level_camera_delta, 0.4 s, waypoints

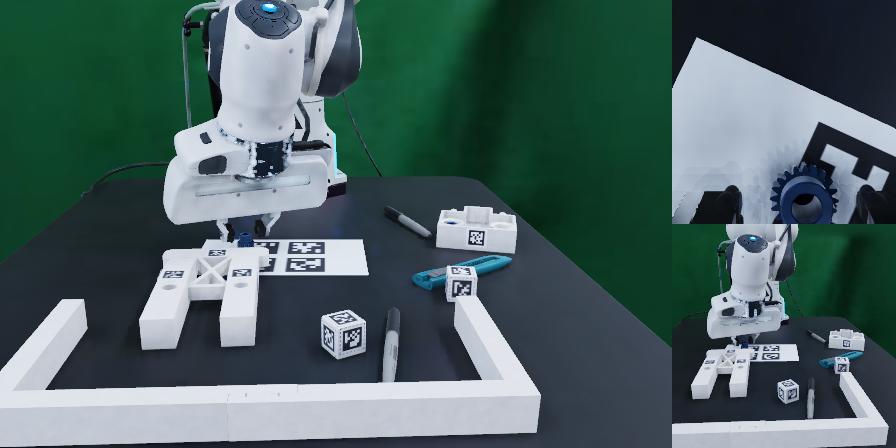R -115 252 774, -17 93 34, 90 0 44, 32. Camera 279, 0 30 95, 100 -1 0

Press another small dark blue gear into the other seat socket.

R502500502500500500485
